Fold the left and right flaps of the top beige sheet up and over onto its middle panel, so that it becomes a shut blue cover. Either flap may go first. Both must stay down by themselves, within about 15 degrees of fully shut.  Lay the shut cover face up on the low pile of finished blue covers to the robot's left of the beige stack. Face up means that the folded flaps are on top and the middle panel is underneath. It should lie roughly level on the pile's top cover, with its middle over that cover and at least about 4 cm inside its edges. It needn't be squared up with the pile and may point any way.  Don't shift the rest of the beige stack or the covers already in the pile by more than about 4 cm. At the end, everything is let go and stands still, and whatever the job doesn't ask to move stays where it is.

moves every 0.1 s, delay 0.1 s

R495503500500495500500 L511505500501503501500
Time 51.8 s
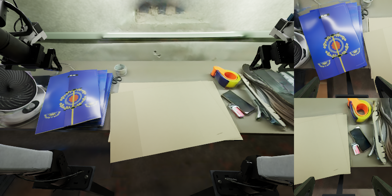C549 R600567338500589546600503495092 L413567344502589546600499497093

R490507499500491500500 L522509499503505503500
R478515498501481500492 L543519495506511506488
R467518498503471500492 L556523491509513508488
R457521496505464501490 L562528486510515511484
R453523495506460501494 L560533485511514513489
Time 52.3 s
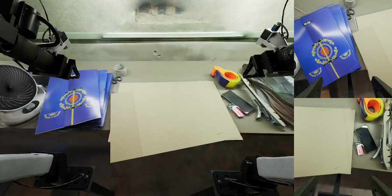C549 R593576338491590543599502517082 L435576344508585552596507473076

R451528494506458502491 L555538483512513515483
R450531494506457502494 L551539482513513517488
R449536494506456503491 L544537472515512517484
R448539493505456503493 L540534464516511517489
R449545492505458504491 L532530455517510516485
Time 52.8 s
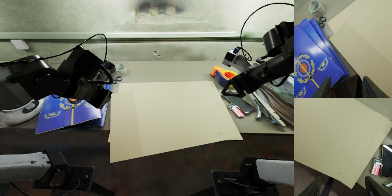C549 R575593336469589534576502565067 L463596330510580560578531446049

R451549492505460504494 L528526453519508514490
R455556491503465504494 L520530450520508515483
R457559490501469504500 L512534449520509516487
R462561490500476504500 L506534447521510514478
R466562490499481504500 L505532445521510512484
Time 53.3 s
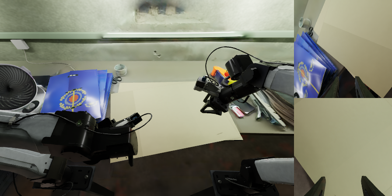C549 R558618335455587521541499591059 L473613304506570571546562436019

R474555490498488503500 L505535445521511511482
R479547490498493503500 L505540446520512510489
R485536492498497503500 L505545455519512512500
R490530492497499503500 L506548462518513514500
R493522494497500503500 L508540475514510512500
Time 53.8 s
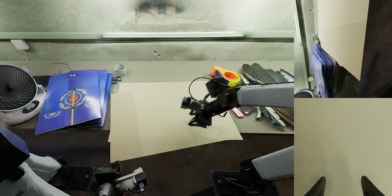C549 R551638333452586517531498595059 L472633282505549587507587451000

R495516495497500503500 L507531483510508510500
R495508496498500503500 L508516490505505503500
R496508495497500501500 L508507494502503499500
R498508494496500500500 L507501495500502497500
R498508494496500500500 L508500496500501497500
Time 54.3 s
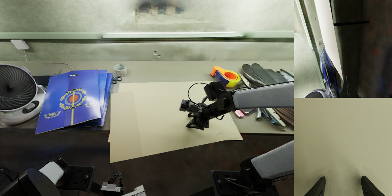C549 R550640334451585518531498595059 L472641279505541591494591459000

R498508494496500500500 L507500496500501497500
R498507494496500500500 L507500496500501497500
R498507494497500500500 L505500498
R498507494497500500500 L503500499
R498507494496500500500
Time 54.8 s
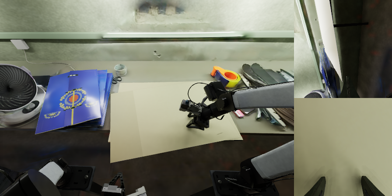C549 R550640334451585518531498595059 L474641278507541591496591459000

R498508494496500500500
R498507494497500500500
R498507494497500500500
R498508494496500500500
R498508494496500500500
R499507497496500500500 L499508507
R500506500497500500500 L497515515
R500506500497500500500 L493516529
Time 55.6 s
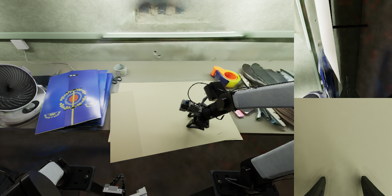C549 R550640334450585517531499595059 L475644278510543590500590457000

R500506499497500500500 L487513542503500505500
R500505499 L486508547504501507500
R500505499 L487502546504502508500
R500505499 L492485532504503507500
R500505500 L496470518503504507500
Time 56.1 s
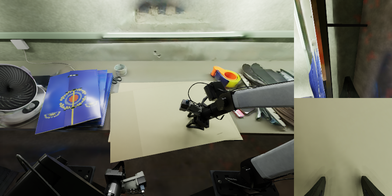C549 R550640334450585517531499595059 L471650294507542590500591458000

R500505499 L502457511501503504500
R500505499 L502451512500500503500
R500505499 L509447515499498502500
R501505499 L518445515498496501500
R501505499 L537449513497495500500
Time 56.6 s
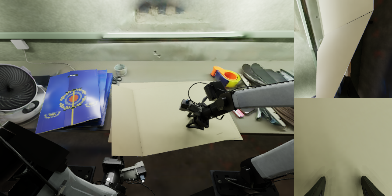C549 R550640334450585517531499595059 L473631297504543590497590457000

R501505499 L550454512496495499500
R500505499 L559468513496496500500
R500505499 L563479515497496502500
R501505499 L561501516497496506500
R501505499 L558516516497495506500
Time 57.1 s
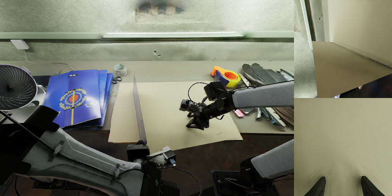C549 R550640334450585517531499595059 L500619301499548588506588452000

R501505499 L547529514497495506500
R500505499 L538536512496495505500
R500505499 L524536509496497504500
R501505499 L515532508497498502500
R501505499 L509528507498499502500
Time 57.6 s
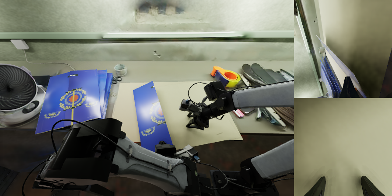C549 R550640334450585517531499595059 L515633305492549587505587451000

R501505499 L507526507
R501505499 L503517507
R500505499 L500508506
R500505499 L500501505
R501505499 L501500505
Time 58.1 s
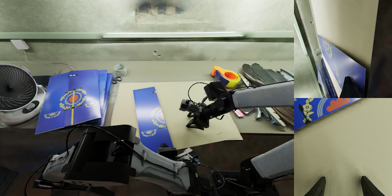C549 R550640334450585517531499595059 L517639305492549587504587451000

R501505499 L501500505
R501505499 L500500505
R501505499 L500501504
R501505499 L500500502
R500505499
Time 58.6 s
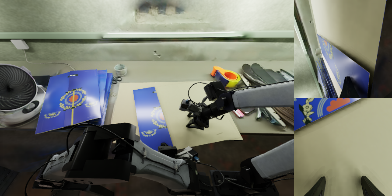C549 R550640334450585517531499595059 L517639306491550586504587450000

R500505499
R501505499
R501505499
R501505499
R504499499498500499495 L505494494503501500514
R508493498498500499495 L510488489507503500509
R513486499499500499493 L513486478513506498519
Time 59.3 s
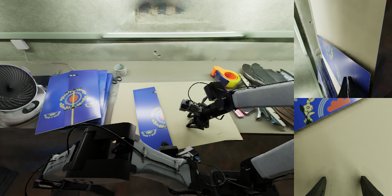C549 R551640333450585515530501595054 L518637306490549586503587451011

R518480500500501500495 L512487469519508497512
R526477504503502501492 L507493460522511494529
R531475509505502503492 L502499458524512490523
R540475510505504506492 L501507472520509489515
R544475509505506508492 L505514485515506486505
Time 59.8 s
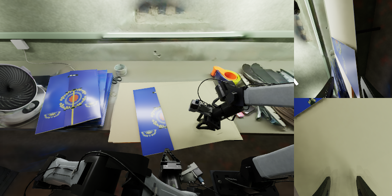C549 R564637328452587510538510592041 L518636292500526596492596474047

R547476508504509511492 L506513501509504487500
R548477509503511512492 L505510513506502490500
R549480510501513513492 L504504522504502494500
R550485508499515514492 L500503530504502499500
R551487507498517515492 L496498531504502505500
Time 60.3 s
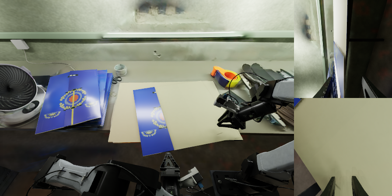C549 R587633326444582514556525579025 L521644297505520598509597479049

R552488508497518515492 L498488528504503507500
R551490509497518514492 L501480516504503506495
R549492509496518513492 L501478507504503507495
R539493508498514510493 L499482501503503505492
R530494508499511507495 L499483499502503502492
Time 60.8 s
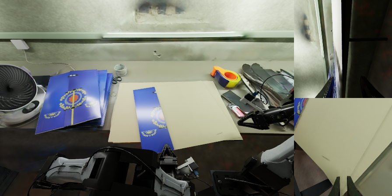C549 R607631325434572519568547557010 L521644304504519598503598481042

R517494509502506504495 L499479499502502501492
R510494509503504502495 L499475499502502500492
R505494508504502502500 L500469500501502498492
R505494508504502501500 L500463500500502497492
R505494508504502501500 L499455502499502498492
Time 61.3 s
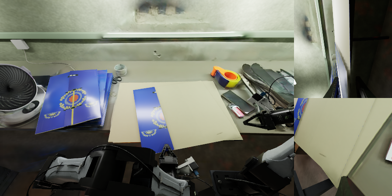C549 R610631325432571520568550554000 L521639304505520598501598480027

R505494508503502501500 L498452504498501499492
R504495507503502501500 L496452506497501501492
R502498504 L495455507497501501492
R501499502 L494465506498501502492
L493473505499501503494
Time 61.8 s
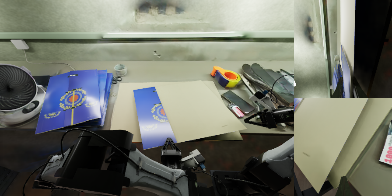C549 R611630327432570524569549554000 L522623306507524597505597476012

L493484503499500503495
L493489502500500502495
L494490501500500500495
L494490501
L494491501
L494491501500500500506
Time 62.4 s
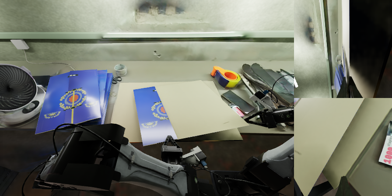C549 R611630327432569524569549554000 L522621306506524597503597476005

L494492500
L496496500
L498500500
hold
hold
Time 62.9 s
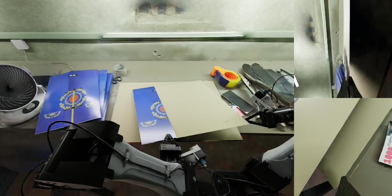C549 R611630327432569524569549554000 L521619306506524597503597476005

hold
hold
R489503498
R479506497
R465506494
R455501492
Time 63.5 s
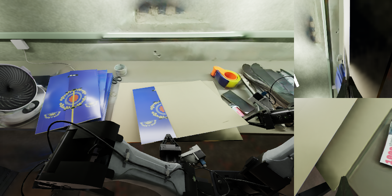C549 R608633326433570524569548554000 L520619306506524597503597476005

R465486495
R476475496499502502500
R485465498
R485458499
R481452508505495498500
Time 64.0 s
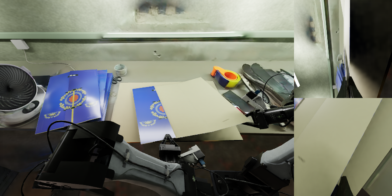C549 R599624324431569522568551553000 L520619306506524597502597476005

R479448518510490495500
R470445520514486494500
R464444519515484494500
R452450513516483495500
R445455510517482495500
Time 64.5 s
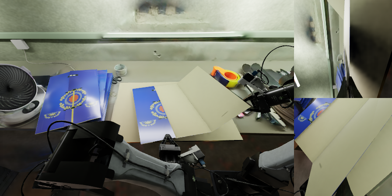C549 R587604331433572518558536573000 L520619306506524597502597476005

R434466503516482496500
R430473500516482496500
R429489494515481496500
R431503488513481496500
R437523480506487497500
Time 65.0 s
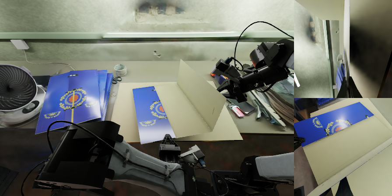C549 R558594334433572517530506595000 L520619306506524597502597476005

R444536476501494497500
R459542473496501498500
R471544474493505498500
R485541478492506497500
R492538481493506497500
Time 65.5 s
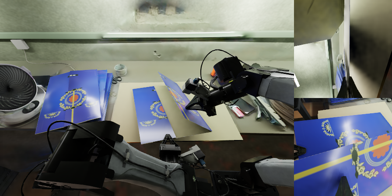C549 R539609326432572513520501598000 L520619306506524597502597476005

R498534485496505498500
R500532486497504498500
R501521489498503498500
R501511491498503499500
R501505494
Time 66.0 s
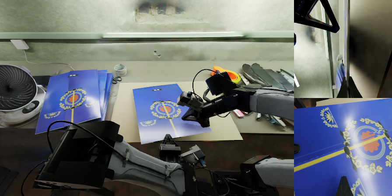C549 R538618324433573513523504597000 L520619306506524597502597476005

R501504494
R501504494
R501504494
R501503496
R501501498
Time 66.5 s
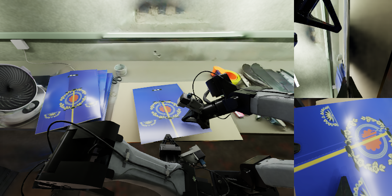C549 R538619322434574514525505597000 L520619306506524597502597476005

hold
hold
hold
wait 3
R507491500
R515483499
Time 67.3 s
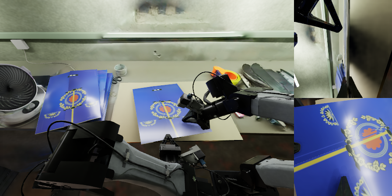C549 R539620321434574513526506596000 L520619306506524597502597476005

R532464501 L495495503501500500500
R543445508506498502500 L490490506503500501500
R552436514510503502500 L477481513506500503500
R557438516513507500500 L465472519510500504500
R562447516511515495500 L453468526512499506500
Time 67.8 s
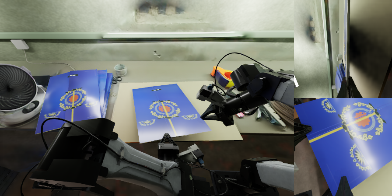C549 R560605319439578514538513592000 L516617308506524597503597476005

R565454516508522492500 L448465528515499506500
R554467513505521491500 L443472528515498507500
R543477510502518491500 L439479526514496509500
R524487505501510494500 L433488526512492512500
R514491504501505496500 L429493526510488510500
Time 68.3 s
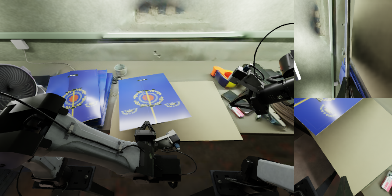C549 R579594323452582532561505579000 L495611319501518598503598482005

R507493503501502498500 L427495522509486505500
R505492503 L428496518509485497500
R504492503 L433497511510487490500
R504492503 L437498507511490486500
R503494503 L439500503510492487500
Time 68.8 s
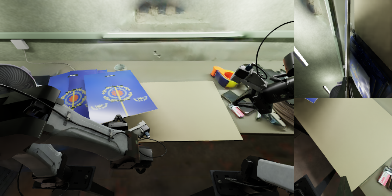C549 R580593323454582533563503578000 L465612325478514597492598484005

R502497502 L438500502509492490500
L441500501508493492500
L443503499507494493500
L455504499506496495500
L465506499505497497500
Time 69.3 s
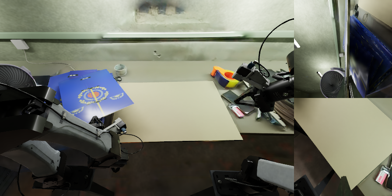C549 R581592324454582534563503578000 L441614325466511593502599489005

L475511499504498500500
L479516499502499502500
L483519498501499503500
L483518497500499506500
L485513497499498506500
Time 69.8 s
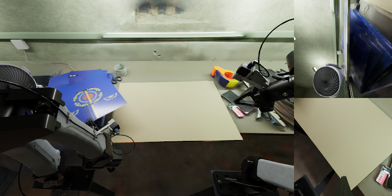C549 R581592324454582534563503578000 L437620325465509593506600493005

L486508497499498504500
L487504498499498502500
L487503498499498503500
L487502497498498504500
L487502497498498504500
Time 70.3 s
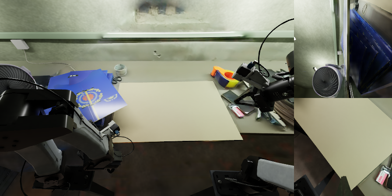C549 R581592324454582534563503578000 L436622325466508594505600494005

L489502497498498503500
L492502498499498502500
L495502499
L496503499
L497502499
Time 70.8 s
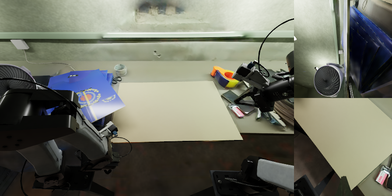C549 R581592324454582534563503578000 L434622325465507593503600494005

L498502499
hold
hold
hold
L499504500498500500540
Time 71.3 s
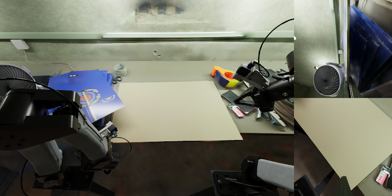C549 R581592324454582534563503578000 L433622325464507593503600494005

L500507500498500500540
L504505501499502502534
L508503503501504502515
L509501504502505502507
L509497504503506503500
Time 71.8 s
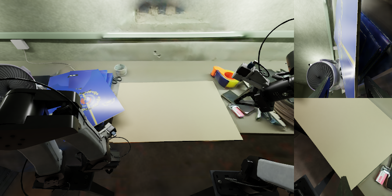C549 R581592324454582534563503578000 L431628324459515590508599487058

L515494495503510504500
L522492486504514502500
L534492477505517494500
L542494472505518483500
L538489473501515481500
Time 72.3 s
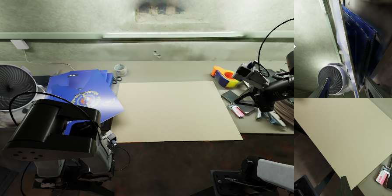C549 R581592324454582534563503578000 L436625316471512595491598484058

L530484475497512483500
L522488484497508486500
L518495492498506489500
L514499497500505493500
L516498499501506494500
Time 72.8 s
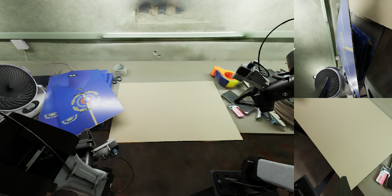C549 R581592324454582534563503578000 L439622310476518595499598481058

L518497499502507494500
L518497500502508494500
L516497500502508495500
L512497501501507496500
L509498501501505497500
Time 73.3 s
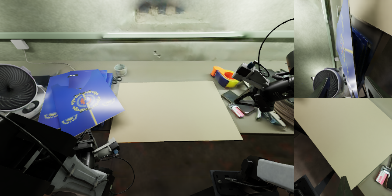C549 R581592324454582534563503578000 L442622310480518596502598482058

L506499501501503498500
L503500500
hold
hold
hold
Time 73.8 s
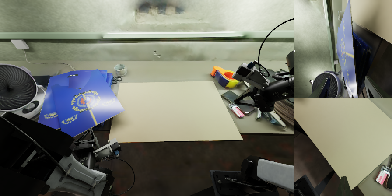C549 R581592324454582534563503578000 L444621310484518597504598483058

hold
hold
hold
hold
hold
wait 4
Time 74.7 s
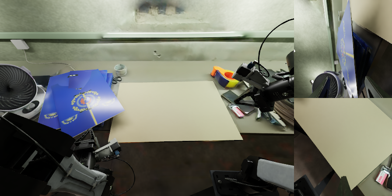C549 R581592324454582534563503578000 L444621310484517597503598483058

hold
hold
hold
hold
hold
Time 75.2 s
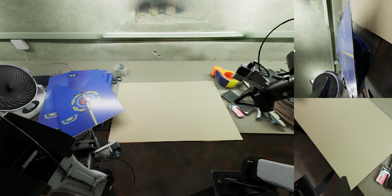C549 R581592324454582534563503578000 L444621310484518597503598483058

done
